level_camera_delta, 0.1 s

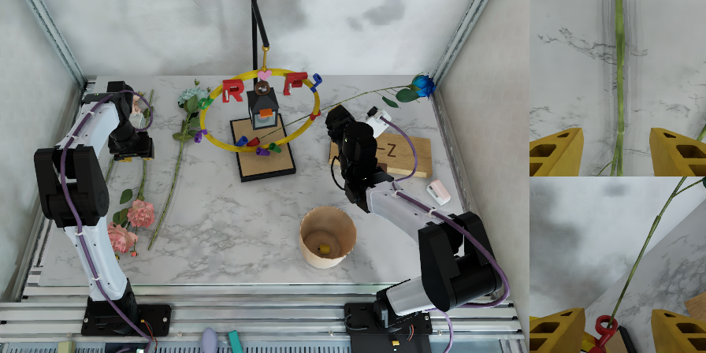R 203 735 598, 3 21 98, 70 69 -17, 42. L -340 884 569, 0 100 10, 99 -1 11, 41. Camera 950, 1 87 50, 100 -1 0

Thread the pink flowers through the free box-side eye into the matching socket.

R500500500500500500501 L499503500500499500501
